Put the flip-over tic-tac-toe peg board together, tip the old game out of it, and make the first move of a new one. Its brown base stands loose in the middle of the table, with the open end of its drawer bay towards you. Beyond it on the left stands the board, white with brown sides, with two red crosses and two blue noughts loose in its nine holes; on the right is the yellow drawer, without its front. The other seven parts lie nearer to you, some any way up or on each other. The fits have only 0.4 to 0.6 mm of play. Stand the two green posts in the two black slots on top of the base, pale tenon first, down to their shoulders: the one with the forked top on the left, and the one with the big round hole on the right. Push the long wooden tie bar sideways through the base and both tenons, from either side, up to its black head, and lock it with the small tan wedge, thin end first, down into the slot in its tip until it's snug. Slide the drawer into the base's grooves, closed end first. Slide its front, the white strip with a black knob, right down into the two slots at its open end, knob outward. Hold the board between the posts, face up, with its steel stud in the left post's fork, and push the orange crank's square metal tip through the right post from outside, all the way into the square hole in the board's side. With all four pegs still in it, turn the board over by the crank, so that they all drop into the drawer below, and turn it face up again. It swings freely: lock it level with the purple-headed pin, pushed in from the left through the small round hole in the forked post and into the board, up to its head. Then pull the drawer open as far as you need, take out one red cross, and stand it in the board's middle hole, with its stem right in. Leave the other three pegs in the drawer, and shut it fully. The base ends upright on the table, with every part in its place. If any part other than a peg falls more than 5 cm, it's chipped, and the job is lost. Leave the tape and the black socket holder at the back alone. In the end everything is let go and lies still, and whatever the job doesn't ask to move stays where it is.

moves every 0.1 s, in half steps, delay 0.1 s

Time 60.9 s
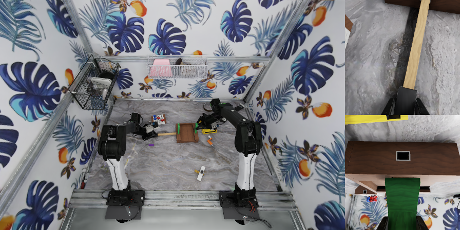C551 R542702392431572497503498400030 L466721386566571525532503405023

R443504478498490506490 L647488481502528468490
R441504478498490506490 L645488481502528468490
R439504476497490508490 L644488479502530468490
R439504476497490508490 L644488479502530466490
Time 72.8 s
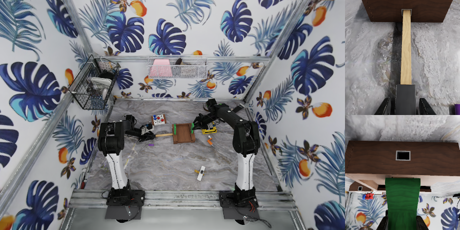C551 R536702391430571496506500400031 L463722384580558514516501401033

L508498501499504488500
L506498500497502492500
L504502500497502492500
L502502500496502494500
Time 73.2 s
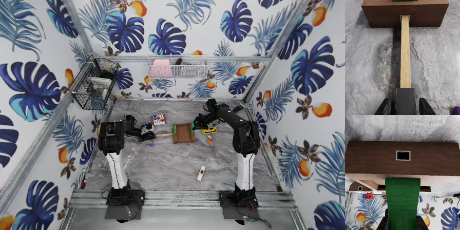C551 R536702391430571496506500400031 L463721384583555513514502401033

hold
hold
hold
hold
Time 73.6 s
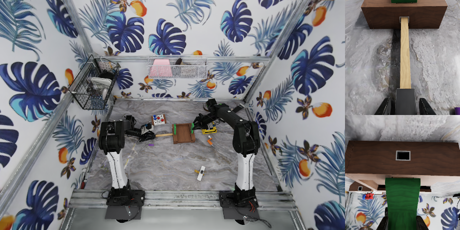C551 R536702391430571496506500400031 L464721384584553512514500401033

hold
hold
L500500500500500502476
L500502500500500502476
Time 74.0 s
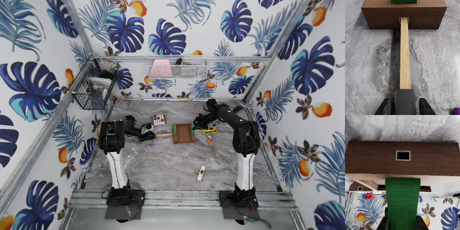C551 R536702391430571496506500400031 L464721384584553512514500401028

L500502500500500502487
L500502500500500502489
L500502500500500502489
L500502500500498502489
